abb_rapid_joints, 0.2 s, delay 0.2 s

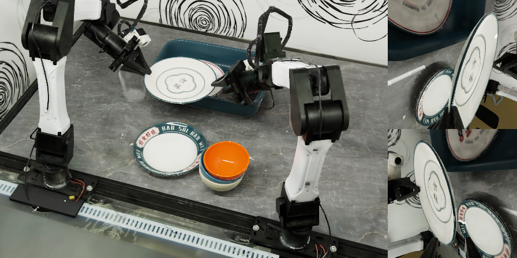R joints 26 88 56 -16 -42 54, 293 -33 171, 14 82 -56, -11 -55 -83, 28. L joints 3 104 75 -66 55 6, 319 182 156, -1 -81 -59, -1 -59 81, 3. Camera -765 -302 1089, 68 22 -70, 31 -95 0
T_ROB_R: MoveAbsJ [26.2,88.4,56.4,-16.5,-42.5,53.7], vmax, fine, tool0;
T_ROB_R: g_MoveTo 28.3;
T_ROB_L: MoveAbsJ [2.6,103.5,74.9,-66.1,54.7,6.1], vmax, fine, tool0;
T_ROB_L: g_MoveTo 3.0;

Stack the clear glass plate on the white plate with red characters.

T_ROB_R: MoveAbsJ [28.5,92.3,56.6,-12.3,-40.2,56.7], vmax, fine, tool0;
T_ROB_R: g_MoveTo 29.1;
T_ROB_L: g_MoveTo 0.0;
